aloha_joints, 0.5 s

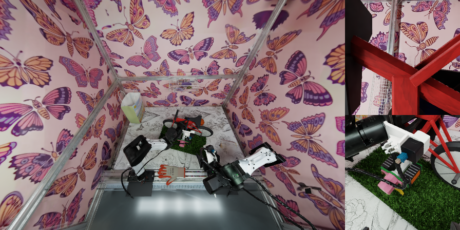R joints 113 60 61 -89 63 87, 87 -124 270, 82 35 -45, 39 -92 0, 69. L joints -50 100 46 62 -7 94, 338 -58 258, 73 -66 14, 13 -6 -99, 18. Camera -116 49 883, 64 1 -77, 0 -100 -2
[-0.869, 1.747, 0.804, 1.076, -0.117, 1.638, 0.19, 1.972, 1.039, 1.070, -1.552, 1.105, 1.513, 0.75]

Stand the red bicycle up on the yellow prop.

[-0.876, 1.796, 0.769, 1.132, -0.131, 1.653, 0.00, 1.972, 1.039, 1.070, -1.552, 1.105, 1.513, 0.75]
